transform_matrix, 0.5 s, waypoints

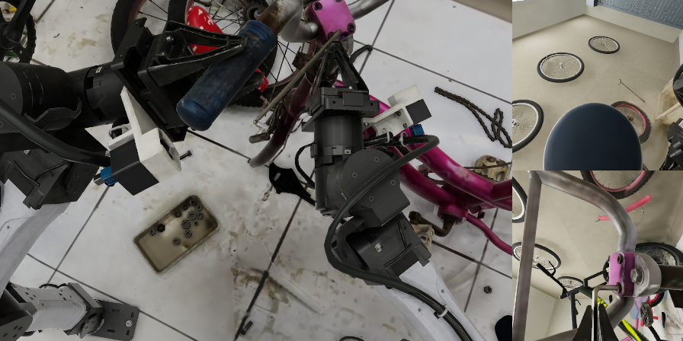R 372 -77 500, 97 16 16, 13 18 -98, 5. L 252 15 638, 13 -91 39, -26 -41 -87, 32. Camera 52 -32 963, 31 5 -95, 16 -99 0
right matrix: 0.187 0.130 0.974 0.372 -0.970 0.179 0.162 -0.077 -0.153 -0.975 0.160 0.500; gripper: 0.005
left matrix: -0.958 -0.257 0.130 0.252 -0.013 -0.410 -0.912 0.015 0.288 -0.875 0.390 0.638; gripper: 0.032

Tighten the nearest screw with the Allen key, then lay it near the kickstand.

right matrix: -0.227 0.077 0.971 0.373 -0.942 0.236 -0.239 -0.063 -0.247 -0.969 0.018 0.506; gripper: 0.000
left matrix: -0.958 -0.257 0.129 0.252 -0.013 -0.410 -0.912 0.015 0.287 -0.875 0.389 0.638; gripper: 0.000
